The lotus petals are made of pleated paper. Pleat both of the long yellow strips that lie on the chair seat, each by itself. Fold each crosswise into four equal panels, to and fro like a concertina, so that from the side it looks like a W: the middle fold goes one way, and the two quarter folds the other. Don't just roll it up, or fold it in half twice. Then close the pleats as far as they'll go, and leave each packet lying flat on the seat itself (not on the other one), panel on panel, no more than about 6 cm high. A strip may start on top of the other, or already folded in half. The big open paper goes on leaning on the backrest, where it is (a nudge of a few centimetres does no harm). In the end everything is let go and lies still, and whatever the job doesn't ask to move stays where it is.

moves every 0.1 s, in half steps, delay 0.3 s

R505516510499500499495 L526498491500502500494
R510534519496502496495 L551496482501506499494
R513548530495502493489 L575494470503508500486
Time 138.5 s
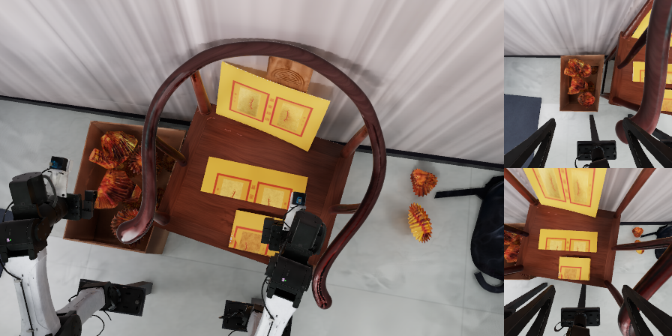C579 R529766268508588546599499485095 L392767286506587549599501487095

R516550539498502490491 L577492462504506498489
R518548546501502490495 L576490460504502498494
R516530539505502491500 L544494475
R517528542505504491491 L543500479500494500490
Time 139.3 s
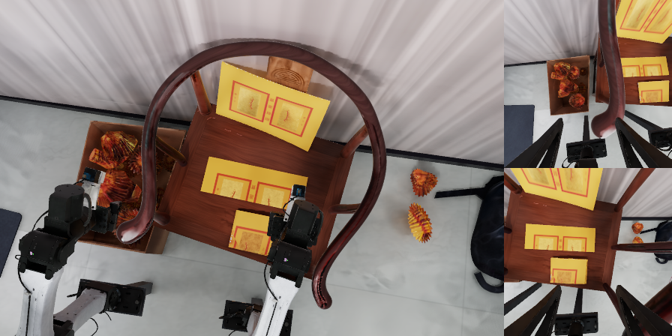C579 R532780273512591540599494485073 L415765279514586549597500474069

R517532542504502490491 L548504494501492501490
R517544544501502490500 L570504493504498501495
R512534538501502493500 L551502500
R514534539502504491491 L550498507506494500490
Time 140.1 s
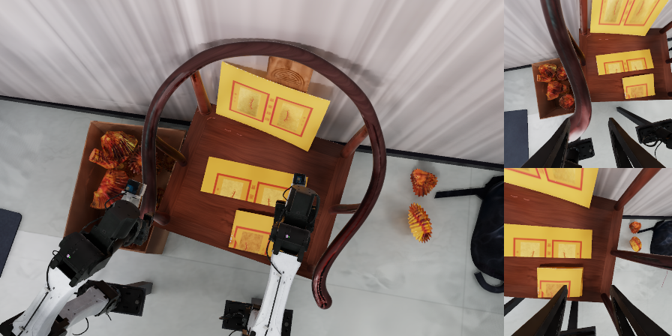C579 R535794281518592536598487484056 L437767274517586548594500467050

R516536539504502490492 L554510524510498498489
R515546543501502490495 L571518529510502498494
R512538535500502492500 L556514521507500498500
R512538535500502492491 L551524527507500498490
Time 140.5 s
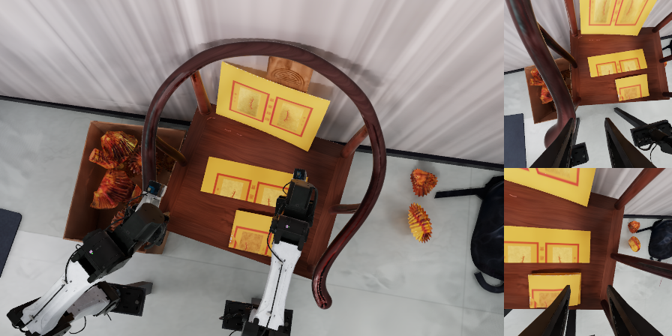C579 R537801285521592534597484483048 L447770275519586548593500464039

R515538535501504490491 L549532533507502498490
R517548542501504490495 L560544538508504500495
R513540530500504492500 L547540531506504503500
R513540530500502492495 L547544534506506503490
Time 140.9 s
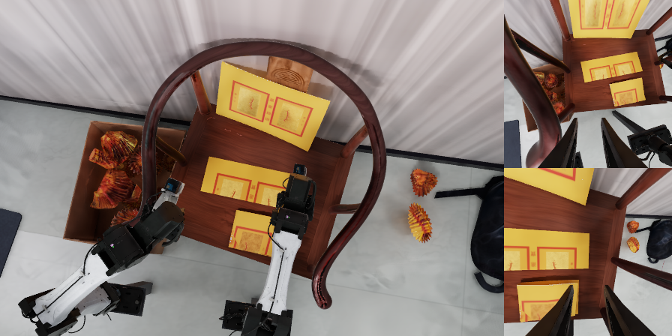C579 R539808289524592531597481483039 L456773278522584549592499461029

R515540535501502490495 L545544537507506501490
R516550539501504490500 L551556542508508500494
R512542529500502492500 L540546533506506500500
R511542526500502492500 L540548536506508500490
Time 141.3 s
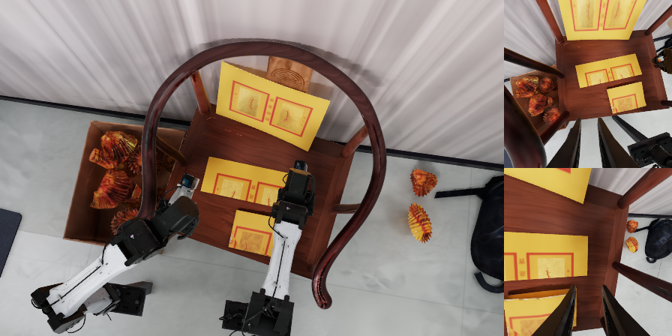C579 R541815293527592529596478482035 L464781282523584549591499459020

R513542528501502490500 L542548540507510498490
R516554530499504489500 L549562544504512498495
R513546522500502492500 L537554533503510500500
R511542515500502492500 L536554535503510500491
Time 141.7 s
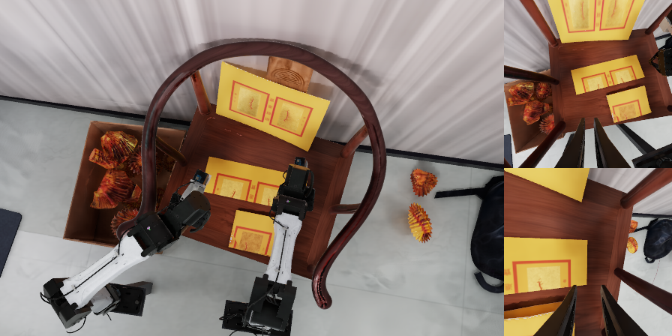C579 R543822296530592527595475482035 L470788287525583550590500455009

R512534511501502493500 L536554538505510497491
R515540510500502492500 L544564544505510497500
R510534507498502493500 L533558535501508499500
R509522505500502494500 L532560534501508499500
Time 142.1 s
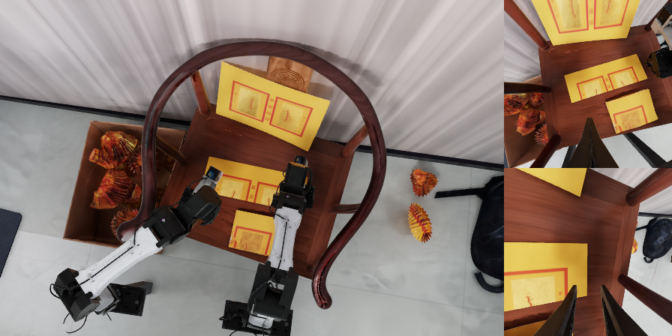C579 R544829298532591525594472482035 L476797292527582550587501451000

R507508507 L532560534503510497500
R505502507 L536572538505512497500
R504504504 L527562527503510500500
R503504503 L523568523503510500500
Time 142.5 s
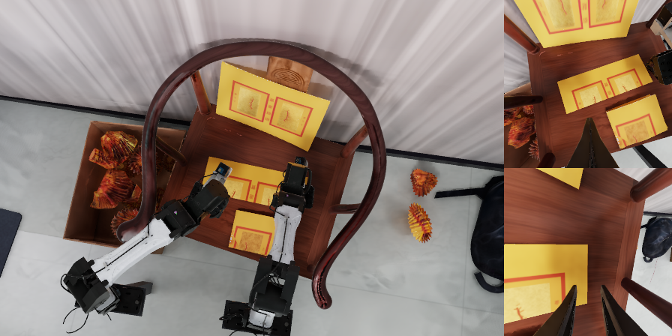C579 R545833298533591524594470482035 L481806297530582549585501448000

R501506501 L521564519505510497500
R501506499 L518568519504508496500
R500506500 L515570516503508497500
L512544513503506497500
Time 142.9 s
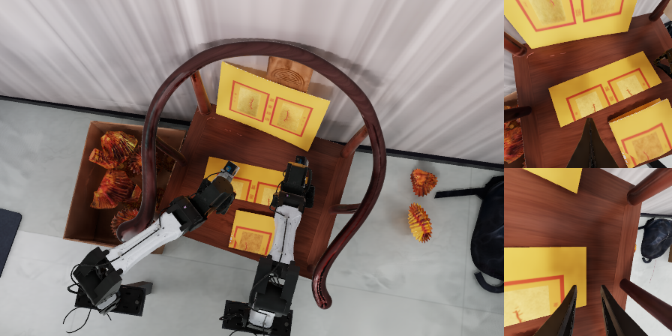C579 R546833299535590525593469481035 L485817300532581549583501444000

L511534512503506497500
L509528511503504497500
L505536510
L500542506500504503500
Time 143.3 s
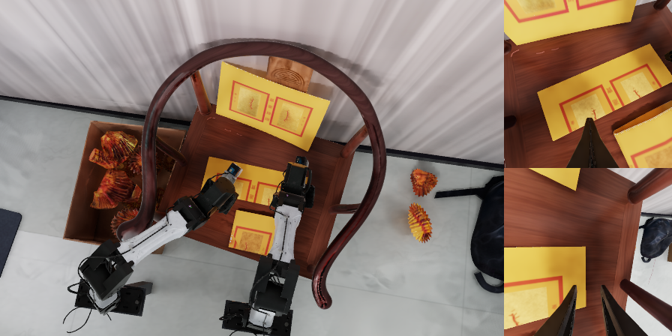C579 R546834299535591524593469481035 L487825301534581548581501441000

L499540504
L499534504
L499532504500504500500
L497534503
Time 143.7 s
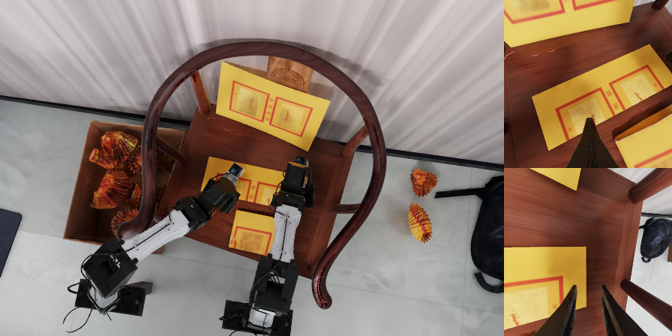C579 R546834299535591524593469481035 L488828301535580548580501440000

L497532503
L497526503
L497518503
L496516502
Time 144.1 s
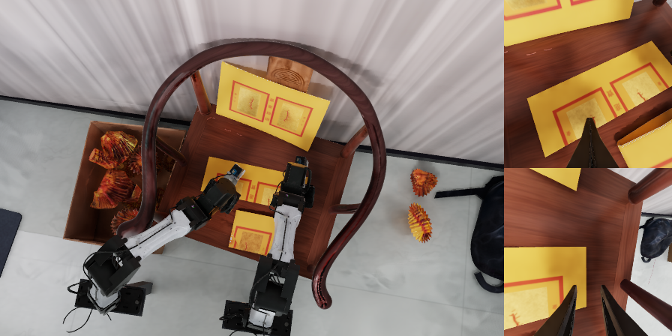C579 R546834299535591524593469481035 L488831302536580548579501439000

L493516502
L494516500
L494512500
L499506499
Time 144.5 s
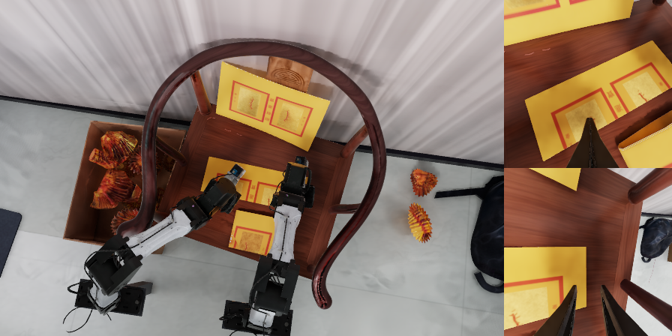C579 R546834299535591524593469481035 L489832302537579548579501438000

hold
hold
hold
R503514497 L501514499
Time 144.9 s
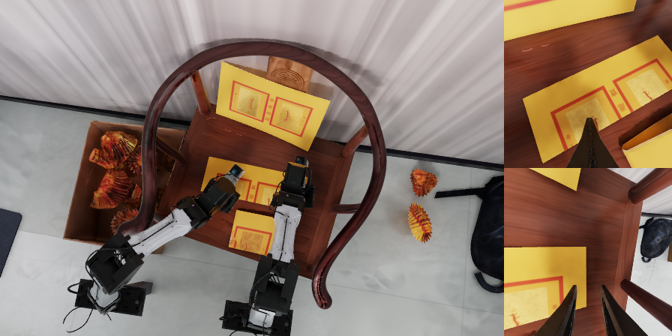C579 R546834299535591524593469481035 L488834302536580548579501438000

R504528496500500497500 L501526496
R504538493 L503534494
R504542487 L504530493
R504536487 L507518495
R505526494 L508508500
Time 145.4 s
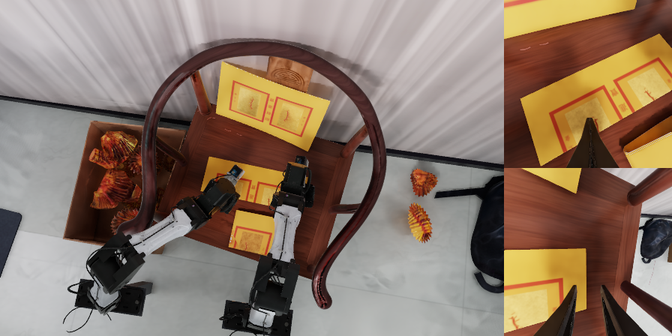C579 R546835299535590525593469481035 L487837301536580547579501438000

R505524494 L507506501
R505526494 L506508500
R504530490 L504512498
R504526490 L503510497
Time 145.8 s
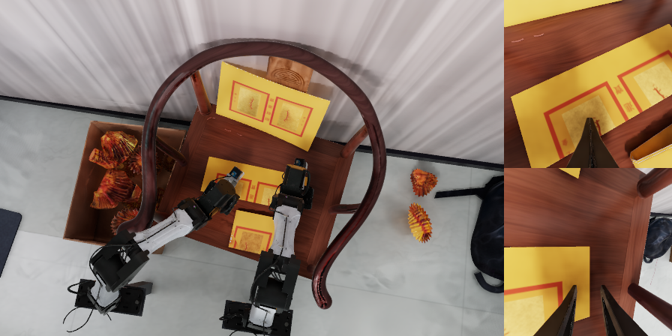C579 R546839299535590525593469481035 L488839302536580547579501438000

R504522490497500497494 L503506497
R504524487496500499494 L503502497
R502524486494500500489 L504502498
R503522484493500499492 L504502498
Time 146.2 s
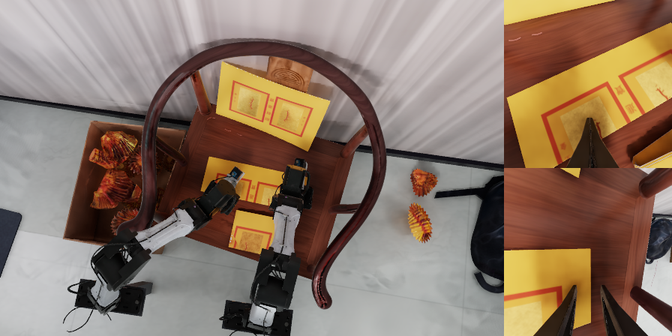C579 R546840299536590526593469480032 L487841301536580547579501438000

R502522483493500499489
R503522481493500499493
R503520481493500499482
R503518481492500500485
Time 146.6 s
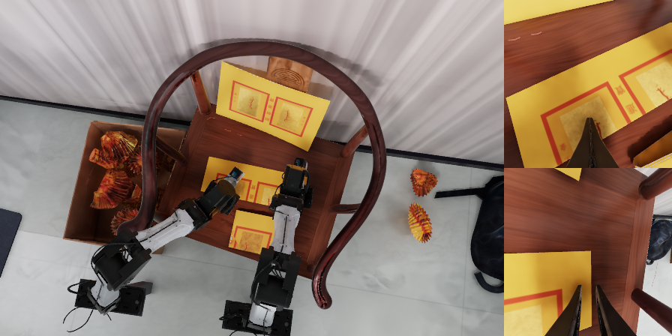C579 R546841300536589527593468480018 L488841302536580548579501438000

R498516482493500502492
R496516483493500502492
R496516483493500502492
R496516483492500503492
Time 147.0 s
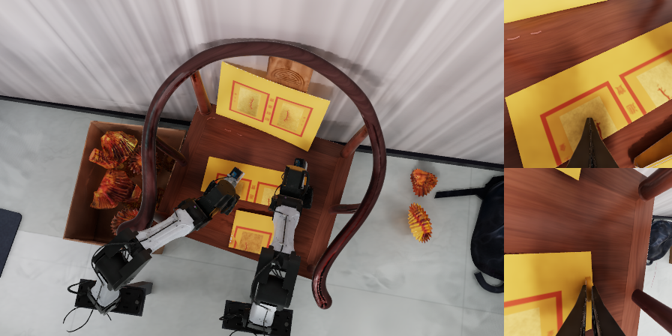C579 R546841300537589527592468480009 L488841302536580548579501438000

R496516483492500503492
R496516483492500503492
R496516483492500503492
R496516483492500503492
R496516483492500503492
R496516483492500503492
R496516483492500503492
R493494483492500503492 L501510499
R489474485492500503492 L501522499
R479446487492500509492 L501524499
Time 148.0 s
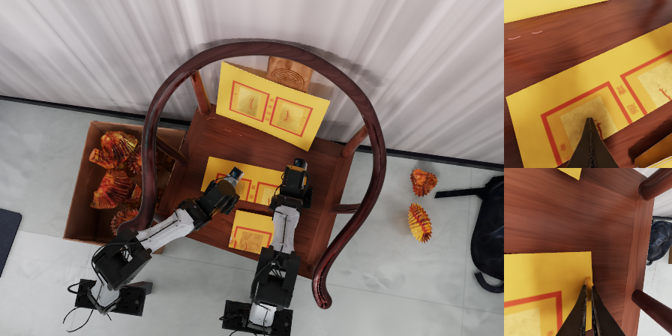C579 R546842300537589528592467480009 L487842302536580548579501439000

R474418490497500516492 L499522499
R474420493499500516492 L494522495
R462404501505498518492 L492522491
R451398507507498525492 L491524489496500504500
R444396509507496528492 L489522488496500504500
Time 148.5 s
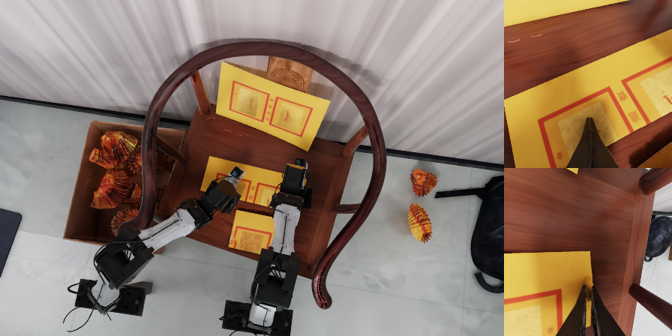C579 R546837298536591523593468480009 L489842303537578550579501439000

R431392508509494532492 L489522488495500506500
R424392504509494532492 L488522489495500506500
R419394503508494534492 L487522488493500507500
R412396502508494536492 L487522488493500507500
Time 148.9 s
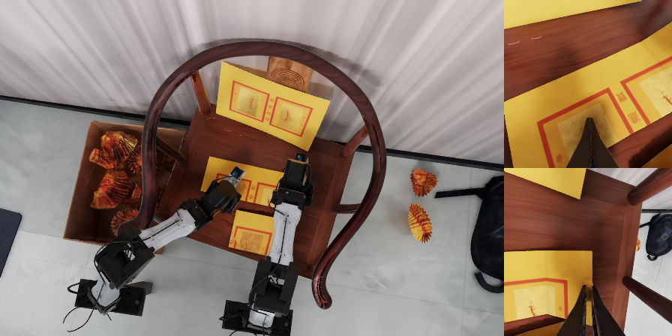C579 R542827300528593525595477478009 L489842303538577550579501439000

R408398501508494539492 L487522488493500507500
R405400498508496542492 L485522490493500507500
R399404499508496542492 L485520490493500507500
R395406497510496543492 L487518491495500506500
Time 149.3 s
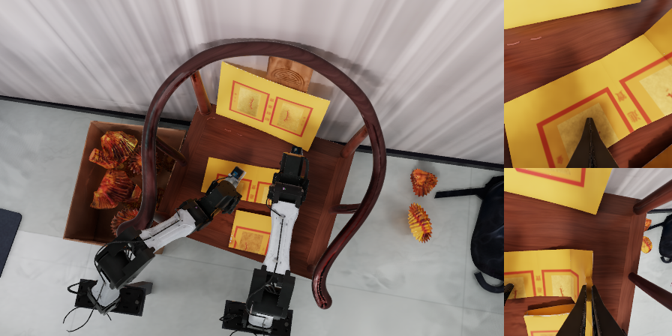C579 R533816303516595528597491478009 L490842303538577551579500439000

R391408499510496543492 L488518489495502506500
R416424495509496535492 L487518491495500506500
R412432496508498534492 L487518491495500506500
R405438498509498535492 L487518491495500506500
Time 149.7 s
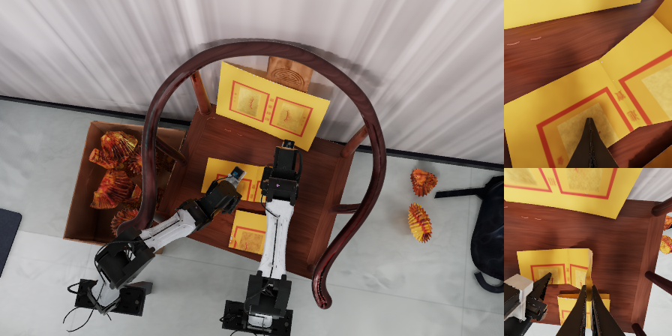C579 R521808306501595531597507478009 L490842303539577551579500439000

R391434502511498536492 L487518491493502507500
R384444507509496538492 L487516491493502507500
R386454508511498536492 L488518489493500507500
R411458506509500532492 L488518489493502507500
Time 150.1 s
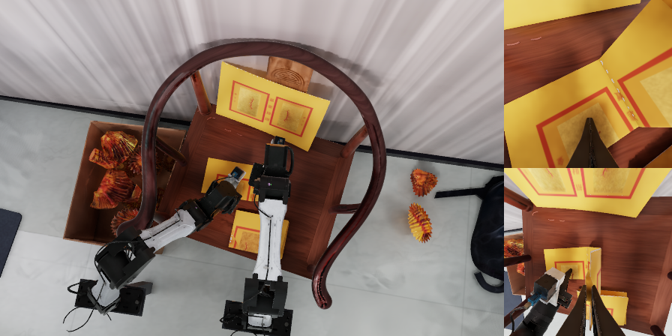C579 R510804308489594533596519478009 L490842303539577551579500439000

R428464505509500529492 L487518491493502507500
R444468503509500526492 L487518491493500507500
R470458497507498519492 L478488486493500507500
R491444492506498514492 L471460482493500507500
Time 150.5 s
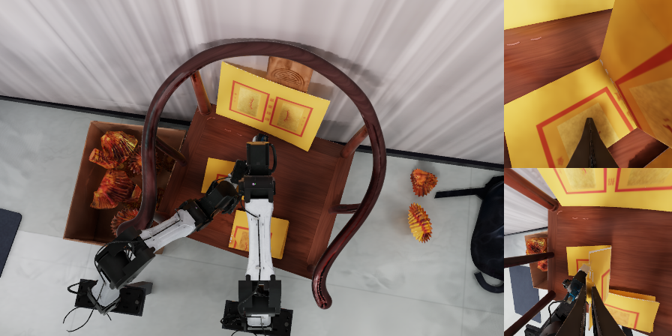C579 R498802309479591535593529479009 L490842303539577551579500439000

R497440492508496512492 L466452481493500507500
R516442488507496507492 L463428478493500507500
R539448486506496500492 L469404483
R555448487507496495492 L475384489501500499500
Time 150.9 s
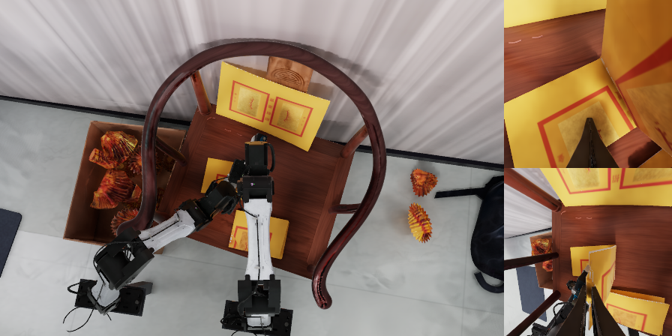C579 R496802309477591534592532477009 L487841301536579549580501440000

R557462487508496491492 L478364491505498491500
R555480487506494487492 L484350497509498487500
R549490487508494485492 L487342502513496482500
R533502490508496483492 L490340502513496482500
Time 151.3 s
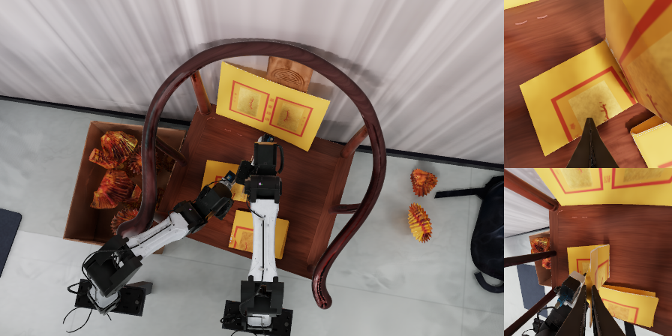C579 R503801307477592532592531476009 L480836295528586542580504440000

R511506497509496484492 L490338502514496481500
R495500506510496485492 L489340501516496482500
R473494516515496486492 L486340495516494482500
R454494521515496489492 L483342492516494482500
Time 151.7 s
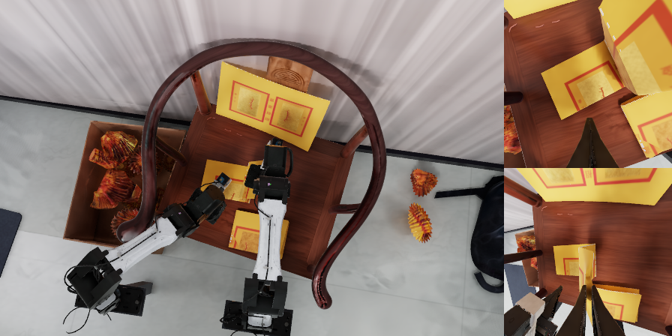C579 R510807304484595528594523476009 L475824291527587541580504440000

R446500521514498491492 L482344490516494482500
R446502524514500491492 L478346486516494482500
R450508525512504492492 L475346483516494482500
R452514527509504492492 L473348482516494482500
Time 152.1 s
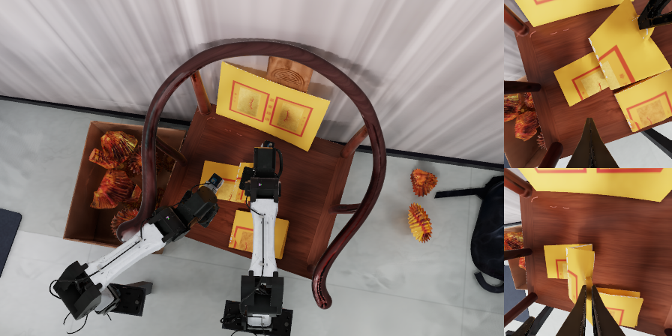C579 R504812305490596528597516480009 L470811287526587541581504442000

R467518525508504494492 L470350479516496482500
R481516521510504495492 L466354478515496484500
R492514517510506495492 L463360475515496484500
R509510514508504497492 L455364476515496484500
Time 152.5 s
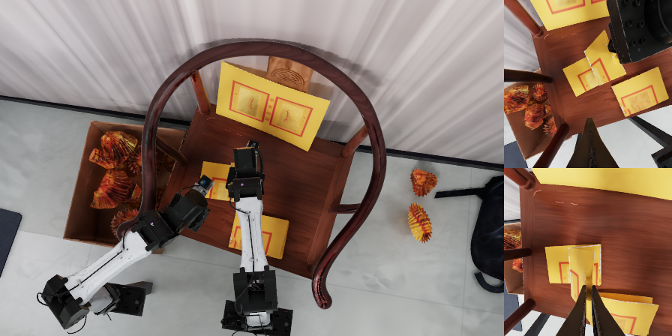C579 R496817306494596528598511481009 L465797283525587542582504444000

R523508510510502498492 L443370476515496484500
R536506508510502498492 L439374478515496484500
R546514506510500498492 L431382481515496484500
R553516510511500497492 L423392485515496484500
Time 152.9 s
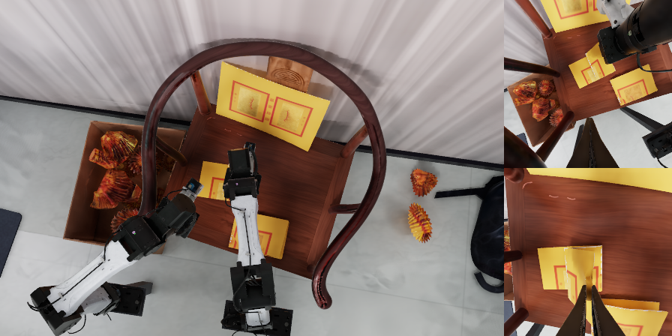C579 R496823306498596528598508480009 L459786278524588541583504444000

R550518513513498498492 L423402485515498484500
R536514516514496499492 L420412488515502484500
R525508520514496499492 L426422490516504482500
R514504523513496501492 L433430494516506482500
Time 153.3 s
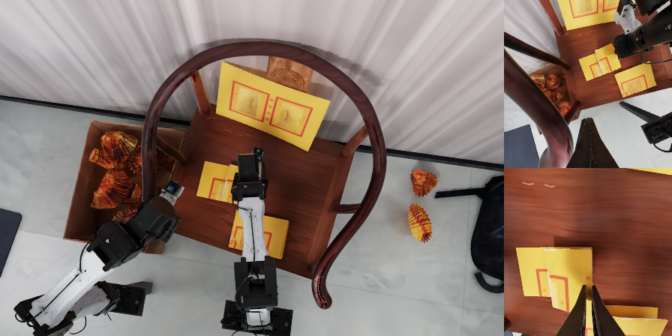C579 R504831303500597525597506478009 L446778276521588542586504449000

R510500522513496501492 L453438493517508483500
R507498519511498502492 L464446492516510485500
R505496518511498502492 L474450493516510485500
R501494517509498502492 L477450496518508486500
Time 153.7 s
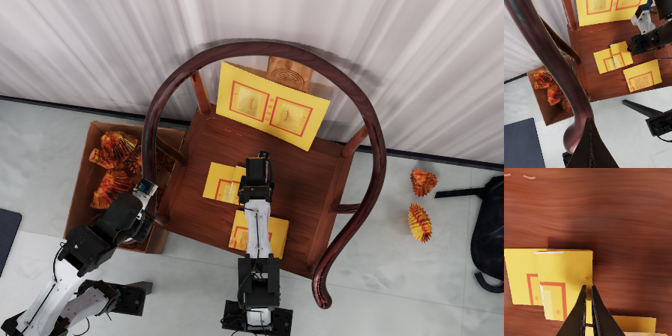C579 R507835303501596527598505479009 L433773276520588542587503452000

R501494517509498502492 L481450497519508485500
R501496517509498502492 L487450496520508486500
R501498517509498502492 L489450498520506486500
R502500515509500502492 L490448499520506486500
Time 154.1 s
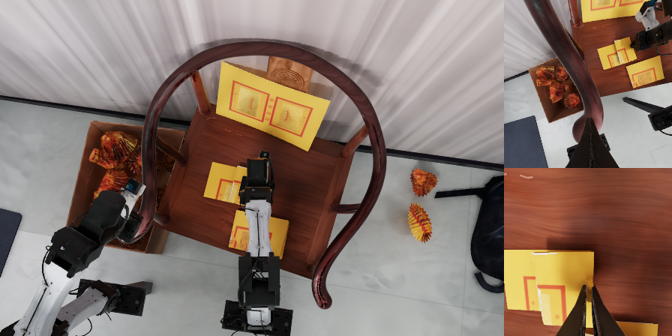C579 R508836303501596528598505479009 L428773275521589541587502451000

R501500514509500502492 L489448501520506486500
R501502514507500504492 L490448499520506486500
R501500514506500503492 L497446500523506486500
R501498514506500503492 L503446500523506486500
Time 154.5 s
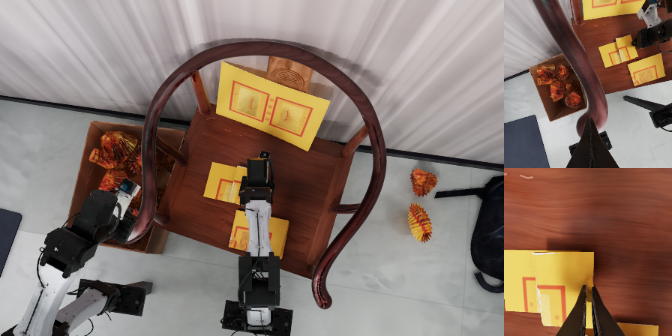C579 R508836304501596529598505479009 L424773275521590539587501451000

R501498514506500503492 L507446501525506484500
R501498514506500503492 L507446501523504486500
R501498514506500503492 L506446503523504486500
R499498513506500503492 L506448503523504486500
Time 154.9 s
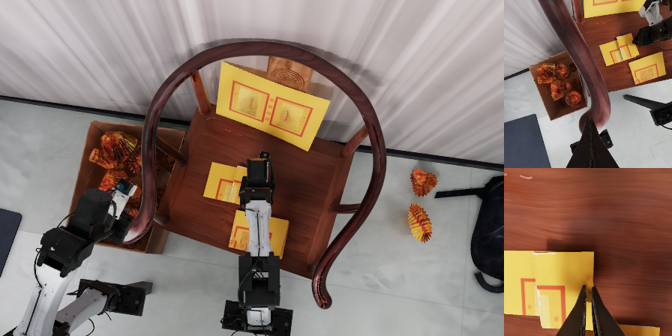C579 R508837304501596529598505479009 L423773274521590539587501450000

R499498513506500503492 L506450505522504487500
R499496513506500503492 L508460509519502490500
R499498513506500503492 L508474512514502494500
R499498513506500503492 L505492510505500497500
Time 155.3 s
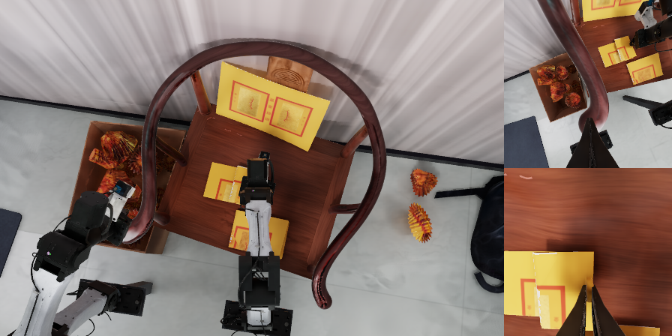C579 R508837304501596529598505479009 L423770273525587543586501449000

R499496513506500503492 L503500505
R499496513506500503492
R501496511506500503492
R499496513506500503492
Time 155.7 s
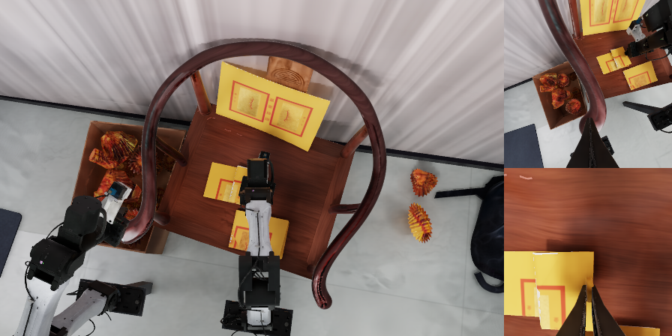C579 R508837304501596529598505479009 L424766274528583548586501448000

R499496513506500503492
R499496513
R501496511
R501496511
R499496513
R501496511
R501496511
R501496511
R499496510506500503526
R499496510506500503526
R499496510503500503520
R500494503
